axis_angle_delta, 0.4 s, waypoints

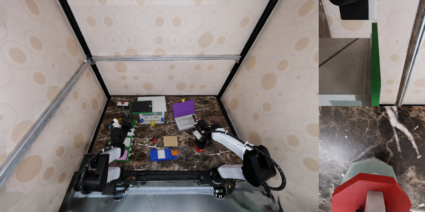R 184 -235 61, 0 -2 -100, 31 -95 2, 16. L 349 260 192, 97 -24 0, 0 1 100, 46. Camera -130 60 887, 64 -1 -76, -1 -100 0

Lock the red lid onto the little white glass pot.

right position: 0.4 0.4 0.6; rotation: 0.08 0.00 1.00 19.0; gripper: 1.6
left position: 0.0 0.0 0.0; rotation: -0.99 0.06 -0.11 0.1; gripper: 4.5
